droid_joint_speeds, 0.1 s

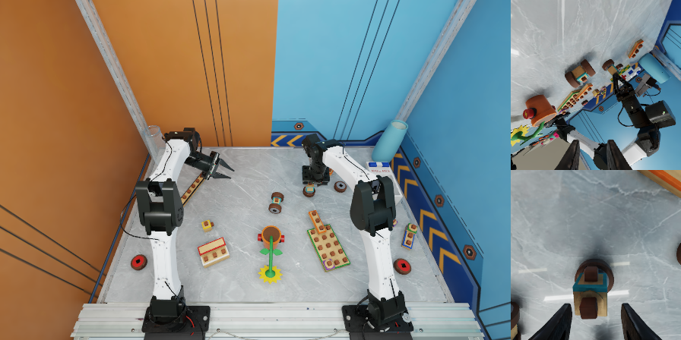R joints 17 133 119 -67 4 21, 470 -170 72, 17 -3 -98, -8 -100 2, 47. L joints -2 129 121 -80 55 -49, 441 158 178, 1 -82 -58, 72 -40 57, 26. Camera -135 58 871, 65 1 -76, 0 -100 -1

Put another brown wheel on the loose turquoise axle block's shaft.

[0.00, 0.03, 0.04, -0.03, -0.01, 0.00, 0.49, 0.00, 0.00, 0.00, 0.00, 0.00, 0.00, 0.71]
